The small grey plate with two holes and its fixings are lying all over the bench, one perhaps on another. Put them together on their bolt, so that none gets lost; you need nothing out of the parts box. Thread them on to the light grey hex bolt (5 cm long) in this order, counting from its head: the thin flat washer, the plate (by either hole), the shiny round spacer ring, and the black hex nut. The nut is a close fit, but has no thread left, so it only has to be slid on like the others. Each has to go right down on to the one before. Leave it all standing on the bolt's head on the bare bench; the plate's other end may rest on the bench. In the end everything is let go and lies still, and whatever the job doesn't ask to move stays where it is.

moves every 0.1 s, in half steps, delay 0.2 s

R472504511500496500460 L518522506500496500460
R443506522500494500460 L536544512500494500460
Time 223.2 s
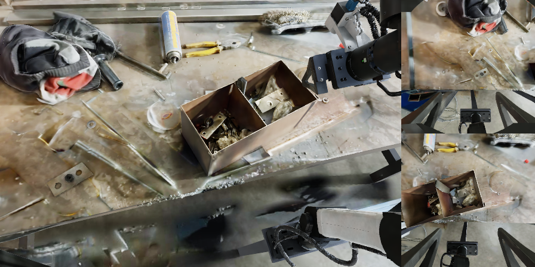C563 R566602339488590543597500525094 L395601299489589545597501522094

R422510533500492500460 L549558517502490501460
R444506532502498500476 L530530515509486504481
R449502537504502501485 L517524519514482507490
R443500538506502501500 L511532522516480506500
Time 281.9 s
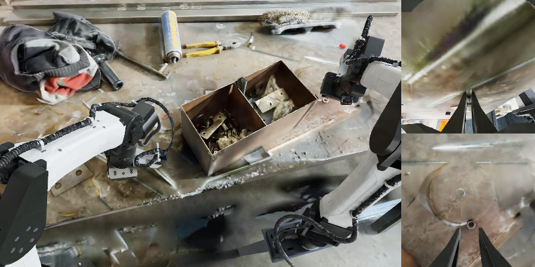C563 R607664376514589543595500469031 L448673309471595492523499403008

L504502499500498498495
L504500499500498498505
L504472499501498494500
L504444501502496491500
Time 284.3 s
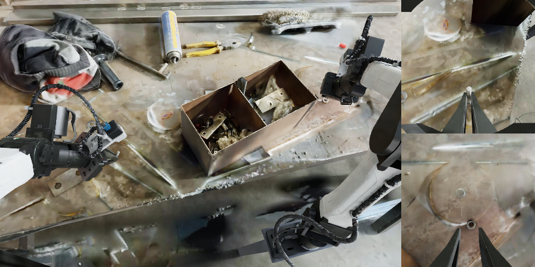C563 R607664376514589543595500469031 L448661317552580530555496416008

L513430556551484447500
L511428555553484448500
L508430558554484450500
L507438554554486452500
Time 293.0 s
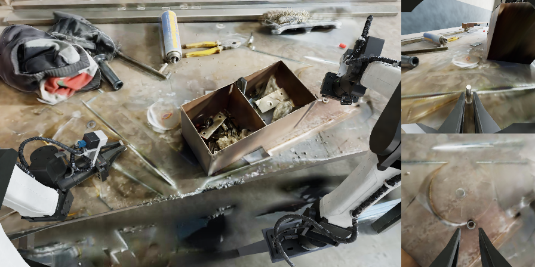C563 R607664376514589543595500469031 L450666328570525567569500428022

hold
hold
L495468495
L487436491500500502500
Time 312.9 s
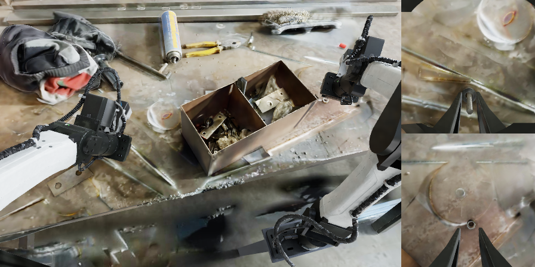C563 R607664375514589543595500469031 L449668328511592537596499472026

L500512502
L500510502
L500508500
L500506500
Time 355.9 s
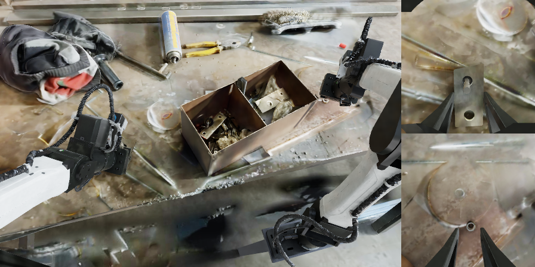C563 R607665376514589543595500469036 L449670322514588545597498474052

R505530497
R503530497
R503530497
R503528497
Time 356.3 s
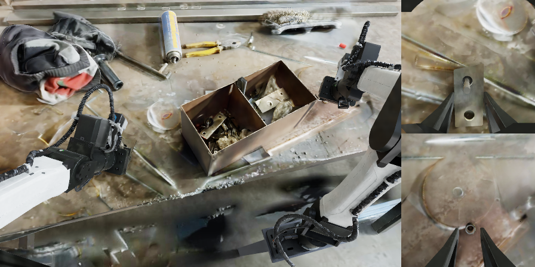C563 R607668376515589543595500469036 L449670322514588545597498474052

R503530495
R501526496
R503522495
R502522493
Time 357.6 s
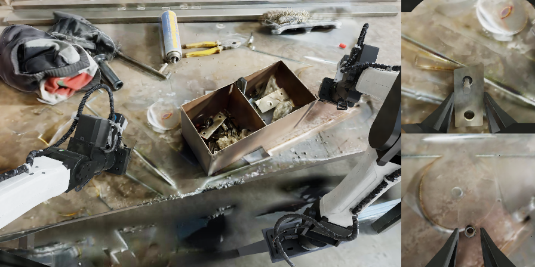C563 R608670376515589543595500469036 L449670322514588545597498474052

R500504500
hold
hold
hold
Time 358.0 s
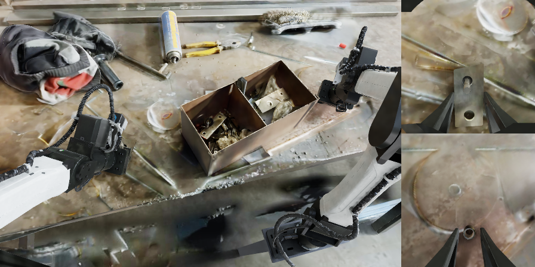C563 R608672375515589542595499469036 L449670322514588545597498474052

R500502500500500500495 L500500500500502500515
R500502500500500500495 L500500500500502500515
R500500500500500500492 L502500500500502500512
R500500500500500500492 L501502496
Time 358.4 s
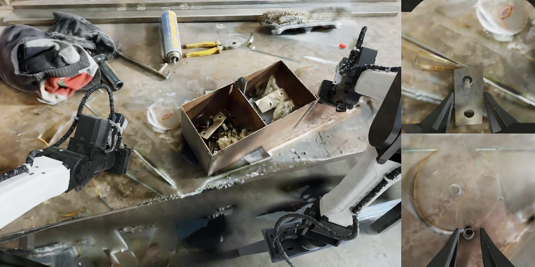C563 R608672375515589542595499469033 L449670322514588545597498474060

R500500500500500500492 L501502494
R500502500500500500492 L499504494
R498500500500500500492 L501504494
R500500500500500500492 L501504494
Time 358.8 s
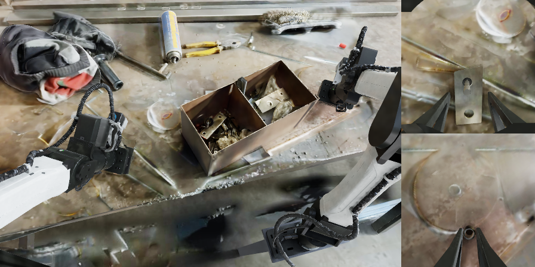C563 R608672375515589543595499469022 L449669323514588546597498474066

R500502500500500500492 L501504494
R500502500500500500495 L498504492
R500502500500500500495 L500504492
R496464499500498500506 L500468490
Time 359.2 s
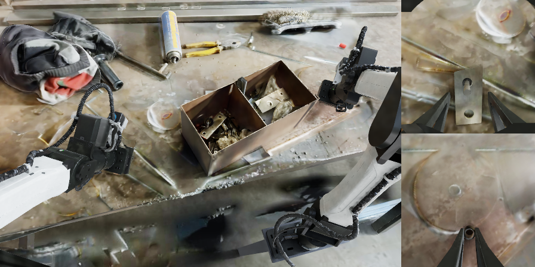C563 R608672375515589543595499469019 L449669323514587546597498474066

R491426498502496500500 L499434486
R480382494506488499500 L486400483496498501495
R472340494510482498500 L473372482498494500495
R476352504514484497500 L476404479496494501492
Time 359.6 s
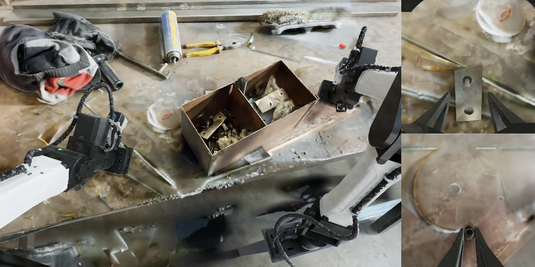C563 R607671374514590541595499469019 L449667323514588546597498474066

R474366502514484499500 L454444470490488502492
R465392492508482500500 L438476463484484504492
R456394486505478503500 L424478465486480503492
R462398495508482500500 L440470473492484502492
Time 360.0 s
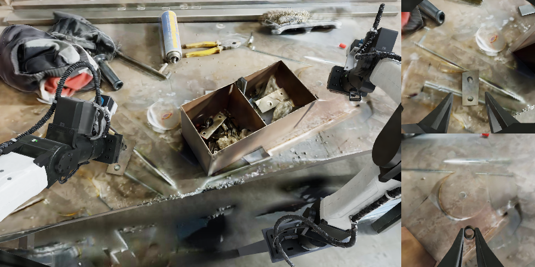C563 R606653374514587547597498475019 L446652324513586550597498477055

R456386498512480499500 L439472478496484501492
R451384493512480499500 L431480479494482501492
R443376487513478501500 L415486479494476501492
R452390489513482501500 L435488476494482501495
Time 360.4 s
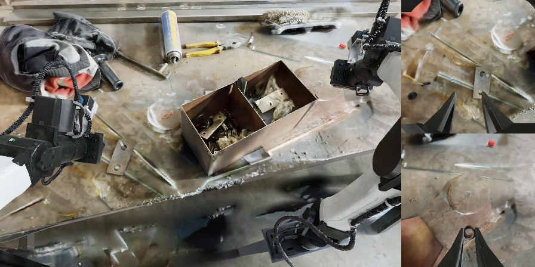C563 R603644373510587548598499482019 L436651322508587549599498488043

R449392485513482501500 L438492474496484501500
R444394482511480502500 L434498473494482501500
R436386480513478501500 L417506470494478499500
R444396482513482501500 L438506474494482499500
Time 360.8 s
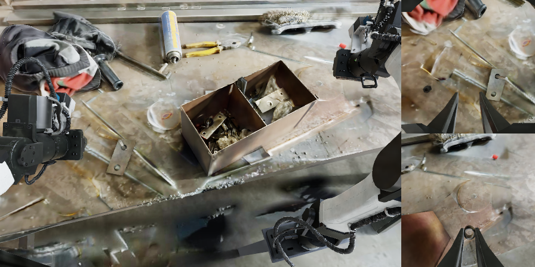C563 R598633373507585552599499489019 L424650323501587550600499499037

R441394477515482501500 L443508475494484499500
R436398474513482501500 L442510479496484499500
R427392470513478503500 L425514479496480499500
R439404476513482503500 L440514481498484499500
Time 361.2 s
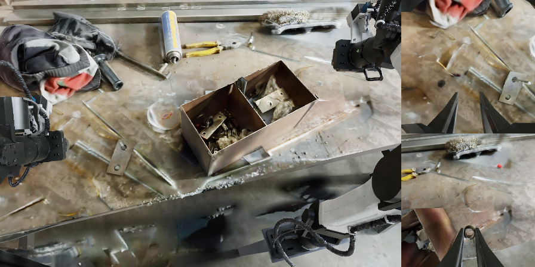C563 R591624372503583555600499497019 L412651321495587548599500511037

R438404472513482503500 L452520489498486499500
R432406467513482503500 L455530492497486497500
R419400464513480503500 L443536493497484497500
R432410467513484503500 L453530491497486497500
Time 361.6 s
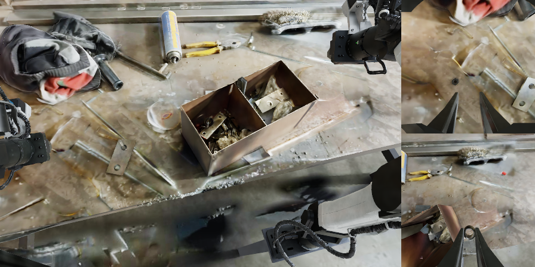C563 R583615370498582557600499505019 L402653320489587547597500522037

R433410462515484505500 L470530495500492498500
R431416459514486505500 L482532500500496498500
R418412458514482505500 L480540501500494498500
R433418462514488505500 L483532498
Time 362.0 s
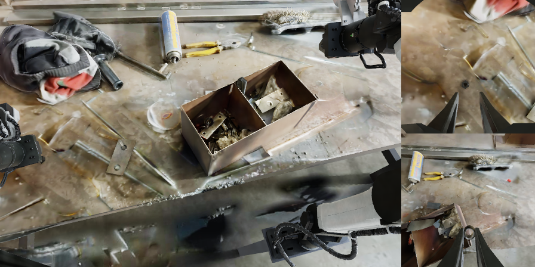C563 R574607368493580560599499514019 L394657319485588546595500530037

R435420462514490505500 L491522498
R434424456514490505500 L496516499
R421420455515488505500 L498518499
R443426458515492505500 L499520496
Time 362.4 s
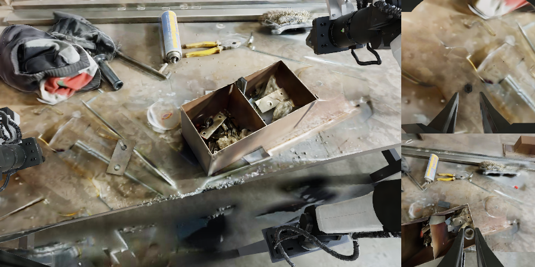C563 R562601365486578561597499524019 L392662320484588546595500532037

R447428457515494505500 L501514494
R443432458516494506500 L501510494
R425430454516490506500 L500508492
R445434460514494507500 L500508492
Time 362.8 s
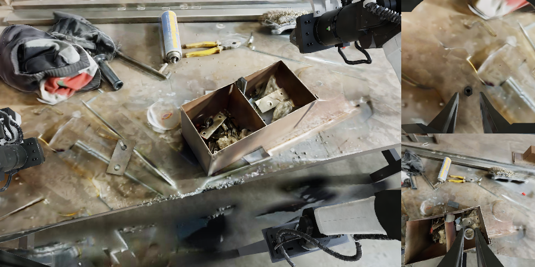C563 R551596362480576562595500532019 L392663320484587546595500532037

R449434461516496506500 L502508489
R445438460514496507500 L502508489
R430440455514492507500 L502508489
R448440461514494507500 L502508489
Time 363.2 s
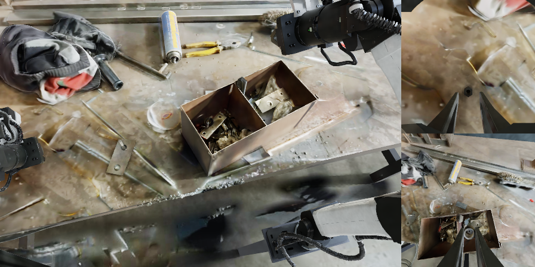C563 R539593359474574562592500539019 L392663321484587547595500532037

R451448466512496505500 L502508489
R447454467507496504500 L502508489
R429458461505492503500 L502508491
R446468472 L502506493
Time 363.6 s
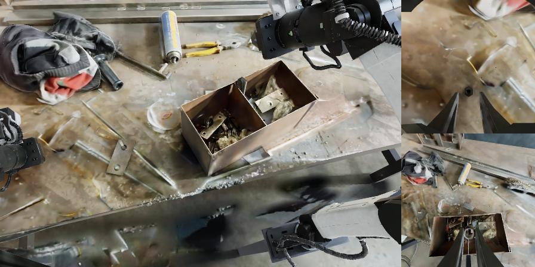C563 R528590354468572561589499546019 L392663320484587546595500532037

R449482475498498500500 L505504495
R446488474498498499500 L505504497
R430486467498492499500 L505502497
R448484471 L505502497
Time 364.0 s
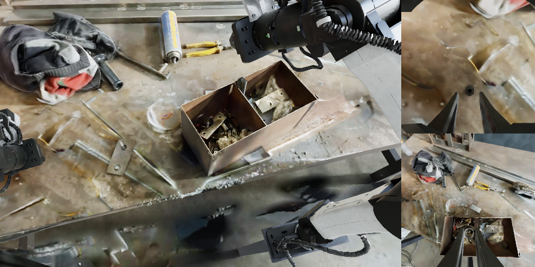C563 R517589350464573559585499553019 L391664320484587546594500533037

R453488474498496499500 L505502497
R448492473498496499500 L505502497
R432498467496492499500 L505502497
R450496471498494499500 L505502497
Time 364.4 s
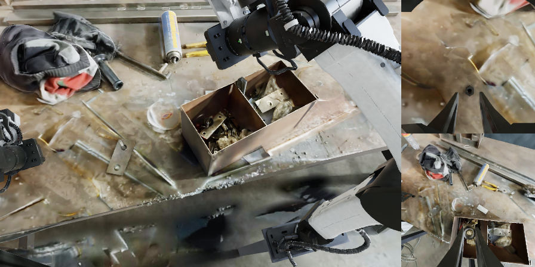C563 R505590347462575554581499558019 L391664320484587546594500533037

R453502474498496499500 L503502497
R451502475498496499500 L503502497
R435506470498492499500 L503502497
R449502477498494499500 L503502497
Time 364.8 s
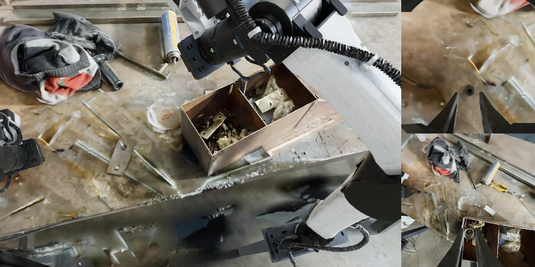C563 R495594343460578549577499564019 L391664320484587546594500533037

R454510478498494499500 L503502497
R454512478498492499500 L503502497
R440518471498490499500
R447510478500492500500
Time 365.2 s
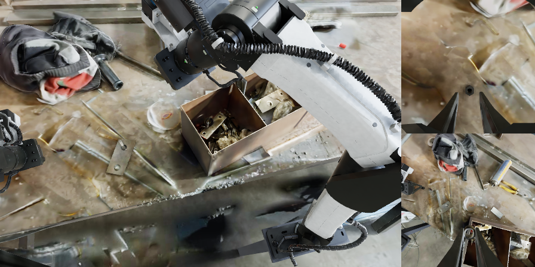C563 R485600340460581543572499569019 L391664319484588545594500533037

R446514480500490502500
R444514482501490504500
R432522481499488504500
R442518483499488504500
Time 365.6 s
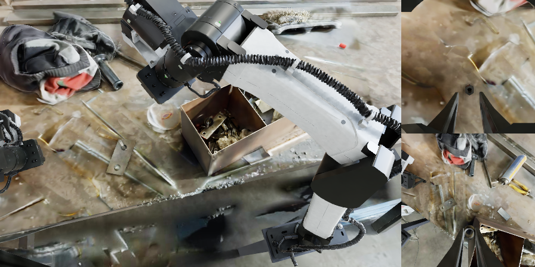C563 R478607336461584538568498574019 L392664319484588545594500533037

R442526483499488504500
R442526481499486506500
R435538478499482504500
R447542478498484500500
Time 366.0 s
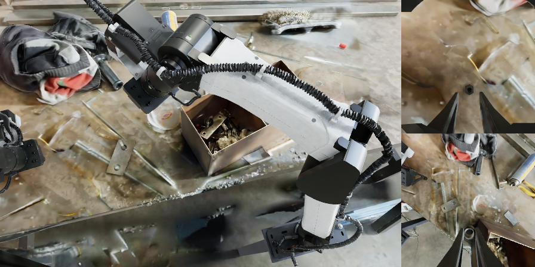C563 R471614335461585535564498577019 L392664319484588545594500533037

R452556479496482499500
R454558480496482499500
R450564479496480499500
R454548480498484500500
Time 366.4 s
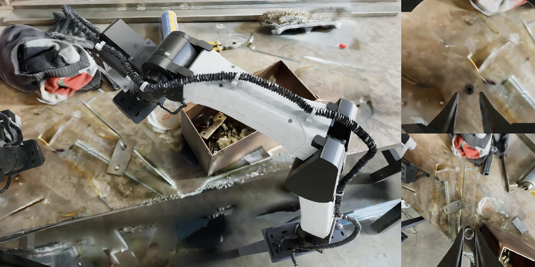C563 R464622333461587531559498581019 L392664319485588545594500533037

R458554479498482499500
R458554481498482500500
R459558483498482500500
R465552484498484500500
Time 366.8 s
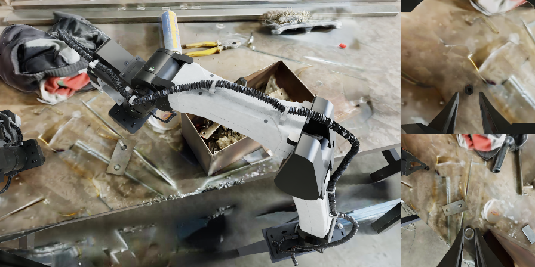C563 R459632331461588526553498585019 L392664319485588545594500533037

R468544485498488500500
R468530487499490502500
R469524489499492504500
R472524488499492502500
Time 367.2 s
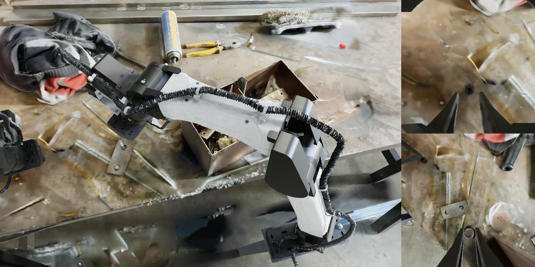C563 R456642331462590523548498587019 L392664319485588545594500533037

R476520487499492502500
R478518487499492502500
R482512486499494502500
R482512486
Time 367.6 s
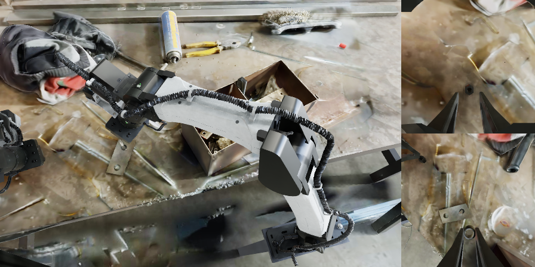C563 R454645332461589522547498588019 L392664319485588545594500533037

R483516488
R483518488
R485516487
R486510485
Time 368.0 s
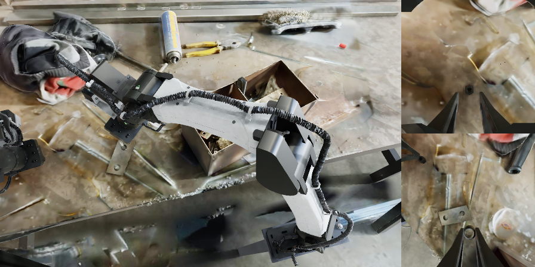C563 R453647332461589522546498589019 L392664319485588545594500533037

R488506484
R490504484
R490502484
R490502484
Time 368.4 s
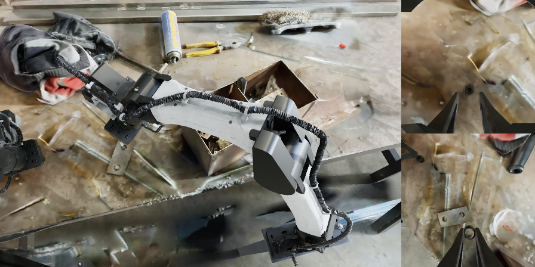C563 R452648332461589522546498589019 L392664319485588545594500533037

R490502484
R490502484
R490502484
R490502484
R490502484
R490502486
R494502491
hold
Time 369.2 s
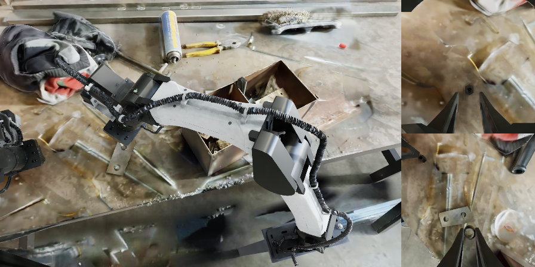C563 R451648331460589521545499589019 L392664319485588545594500533037

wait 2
R496506499
R491514496500498500500
R486522495
R486526491
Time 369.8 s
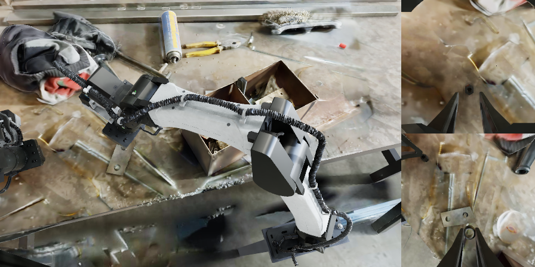C563 R451649330460589521545499590019 L392664319485588545594500533037

R490520492
R490516494500498500500
R493512498
R493514498
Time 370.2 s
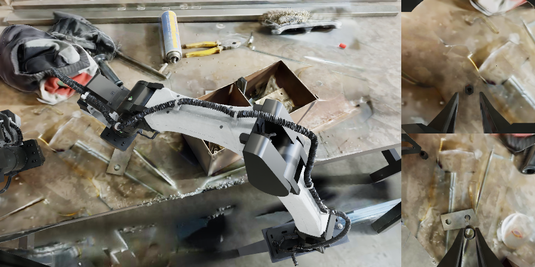C563 R449652329460589520543499590019 L392664319485588545594500533037

R493516496
R495518495
R497516497
R500512498
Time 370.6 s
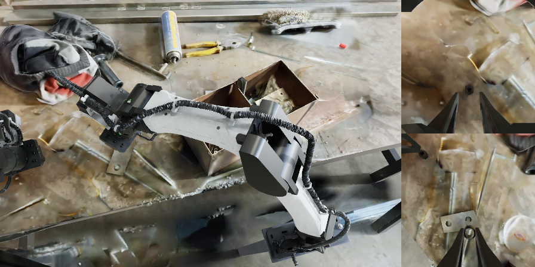C563 R448654328459589520543499590019 L392664319485588545594500533037

R500508500
R500504500
hold
hold
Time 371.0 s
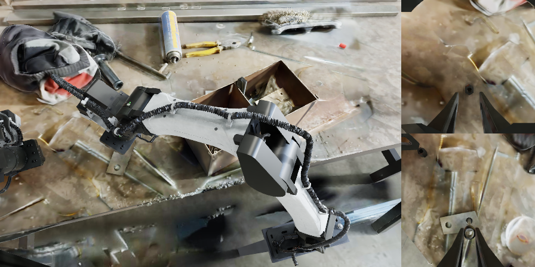C563 R447656328459589520543499590019 L392664319485588545594500533037

hold
R500504500
hold
R502508500
R502512500
R502514500
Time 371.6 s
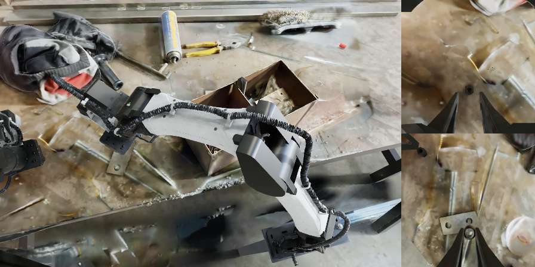C563 R447656328460589520543499590019 L392664319485588545594500533037

R502514500
R500514500
R498516500
R496508501
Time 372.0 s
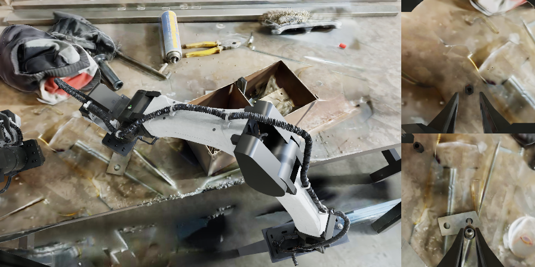C563 R448659328460590519543499590019 L392664319485588545594500533037

R496510501
R498514500
R500516500
R500518500
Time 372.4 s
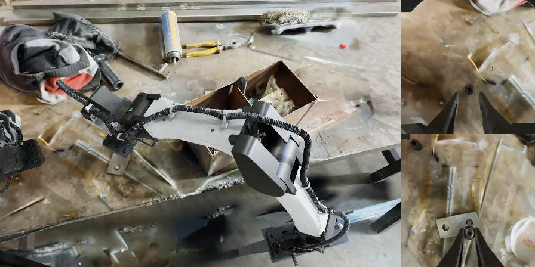C563 R448661328460589520543499590019 L392664319485588545594500533037

R498516500
R499514502
R498514500
R498516500
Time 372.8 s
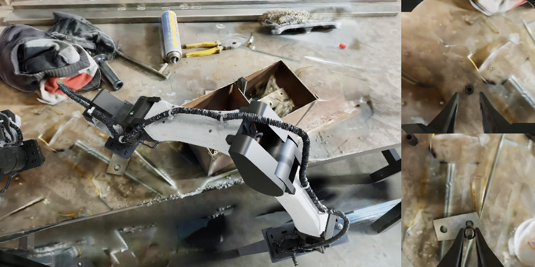C563 R448663328460590520543499590019 L392664319485588545594500533037

R498516500
R498516500
R498518500
R498512500
